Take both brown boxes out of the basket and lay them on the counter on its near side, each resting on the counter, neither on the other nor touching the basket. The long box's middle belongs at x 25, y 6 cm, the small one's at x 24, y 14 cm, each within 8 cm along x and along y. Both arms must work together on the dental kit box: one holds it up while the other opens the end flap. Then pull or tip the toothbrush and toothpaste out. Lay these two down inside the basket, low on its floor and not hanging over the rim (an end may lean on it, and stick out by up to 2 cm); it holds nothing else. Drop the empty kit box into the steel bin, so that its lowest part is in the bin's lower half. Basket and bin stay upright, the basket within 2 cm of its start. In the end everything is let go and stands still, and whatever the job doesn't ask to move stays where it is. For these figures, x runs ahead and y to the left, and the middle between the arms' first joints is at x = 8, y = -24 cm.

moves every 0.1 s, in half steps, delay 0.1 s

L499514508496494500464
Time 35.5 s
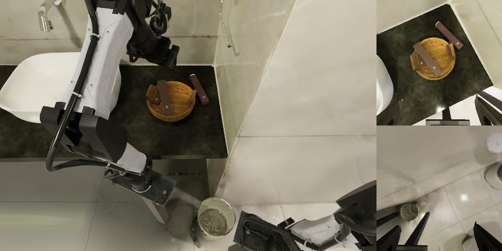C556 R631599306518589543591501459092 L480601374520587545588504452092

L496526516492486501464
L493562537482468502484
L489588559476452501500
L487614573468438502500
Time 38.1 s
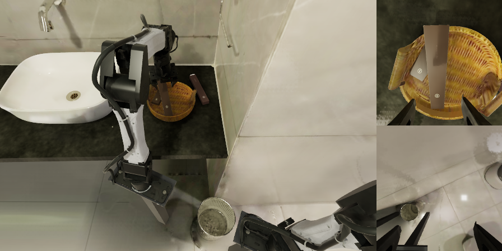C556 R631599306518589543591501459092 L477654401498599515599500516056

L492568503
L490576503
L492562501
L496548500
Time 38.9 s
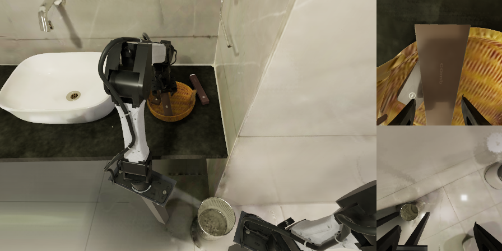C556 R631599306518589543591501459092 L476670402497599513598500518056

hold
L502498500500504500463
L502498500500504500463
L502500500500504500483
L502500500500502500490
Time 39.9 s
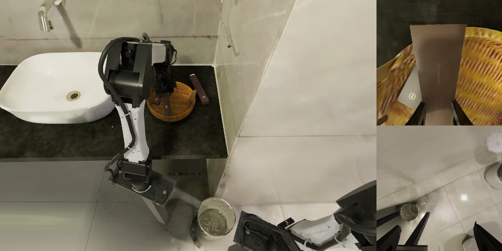C556 R631599306518589543591501459092 L475669402497599512599501516029

L497398528504502499490
L498394516506514499490
L498404498508526497490
L497432459504550499490
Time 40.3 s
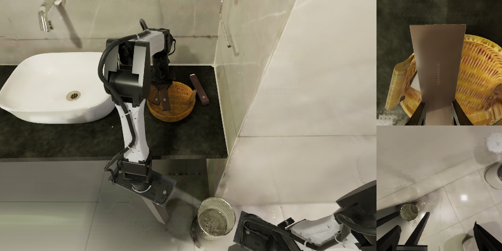C556 R631599306518589543591501459092 L474659402496600508599503511029

L496442437504568499490
L495462413500582498490
L496480401494590499490
L497488397492596501490
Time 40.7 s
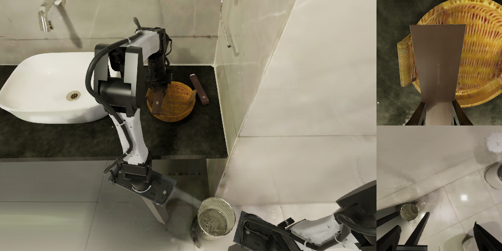C556 R631599306518589543591501459092 L472654389499600506597503476029

L497490397494598499490
L496488399494598499490
L496490399494600499490
L498496403494596499490
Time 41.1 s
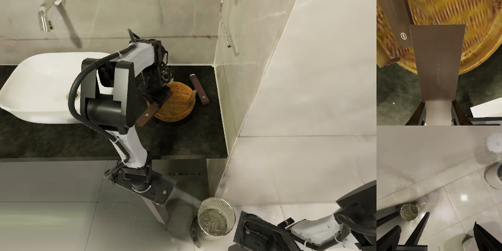C556 R631599306518589543591501459092 L470654374499600501579501438029

L498502403494594497490
L500526417496578498490
L502550432498562498490
L504578450499540496490
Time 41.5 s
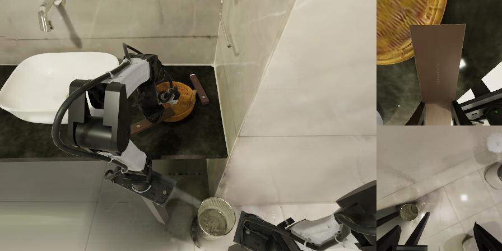C556 R631599306518589543591501459092 L466660357498600496543497410029

L506592465500524496490
L507574477500512496490
L508552483499506496490
L509526491
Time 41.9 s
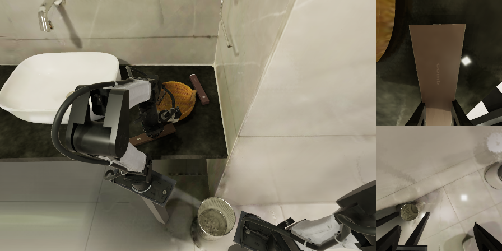C556 R631599306518589543591501459092 L466672353498600497535498407029

L509510493
L510500497
L510498499
L510498499
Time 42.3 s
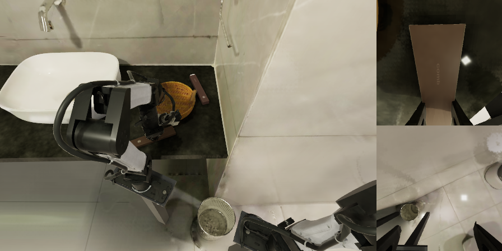C556 R631599306518589543591501459092 L465675352498600496535497406029

L510498499
L510498499
L508498501
L504498500
hold
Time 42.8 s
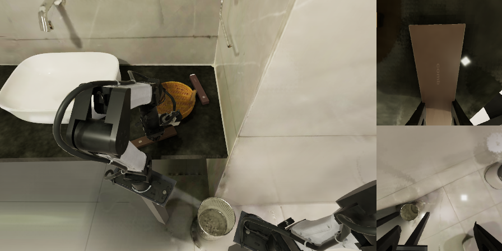C556 R631599306518589543591501459092 L467675352499600496534496406029

hold
hold
hold
L500498502500500500540
L500496502500500500540
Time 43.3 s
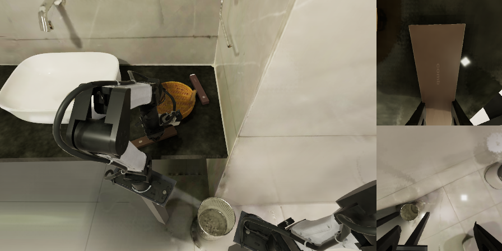C556 R631599306518589543591501459092 L467675352500600496534496406038

L500486502500500500540
L501474504500500500524
L501438512502500500514
L503404523
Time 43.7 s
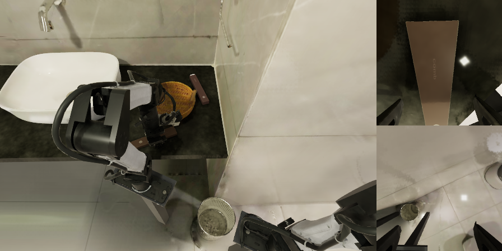C556 R631599306518589543591501459092 L466672350499600493534494406091

L505400557510512501500
L506412579509522505500
L504450613504544513500
L501482639500560518500
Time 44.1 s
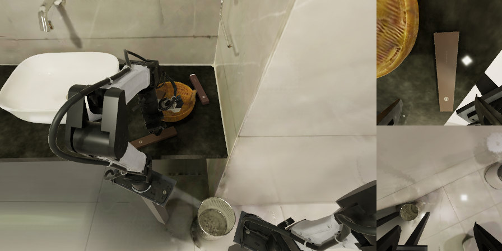C556 R631599306518589543591501459092 L468657361499600497526498403091

L497502655497574524500
L496506663499580524500
L496504659503580525500
L495506653503578525500
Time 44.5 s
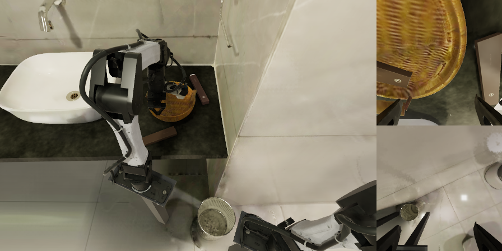C556 R631599306518589543591501459092 L469659383490599497495496400091

L494504616502564520500
L492504584500548518500
L491500543498530514500
L491500525499518510500
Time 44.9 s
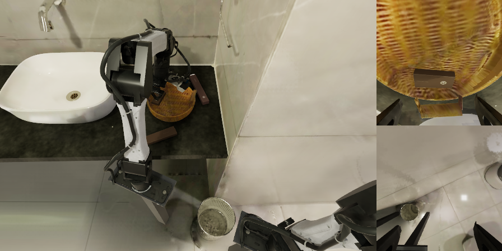C556 R631599306518589543591501459092 L469659402484599503467497406091

L492502513499510508500
L495502511497506506500
L495502509497504506500
L495504511
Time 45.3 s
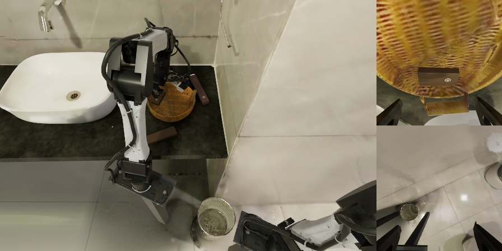C556 R631599306518589543591501459092 L469659403482598504462497408091

L495504505
L496502501
hold
hold
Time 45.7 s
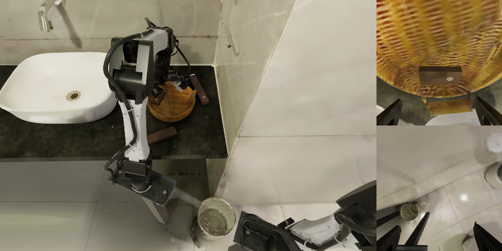C556 R631599306518589543591501459092 L468659404480598504461495408091

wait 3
L500518498
L499536494
L498552488498502500500
L495564479
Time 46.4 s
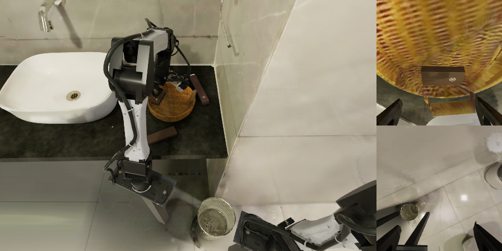C556 R631599306518589543591501459092 L468662405481598505460497408091

L494558481494502501500
L492550485494502501500
L491546489
L489544491
